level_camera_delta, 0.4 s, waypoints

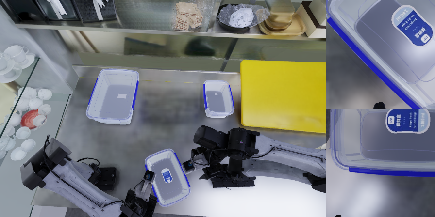R 142 705 126, -38 89 -25, -38 9 92, 70. L -51 723 40, 22 87 44, 92 -4 -38, 0. Camera 837, 1 87 49, 100 -1 0

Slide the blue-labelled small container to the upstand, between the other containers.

R485500506509502507499 L481496510508495504500
